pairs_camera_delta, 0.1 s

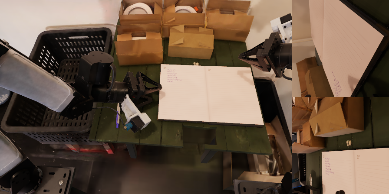R 265 -110 557, -59 -14 80, 67 47 58, 0. L 20 -10 596, 89 2 46, -39 57 72, 64. Camera 550, -4 -52 -85

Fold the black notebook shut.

R: position x=-1 y=-1 z=-3 rotation rx=+1.1 ry=-0.6 rz=-0.2 | L: position x=-1 y=+1 z=+5 rotation rx=-0.2 ry=-0.8 rz=-0.9 grip=+1
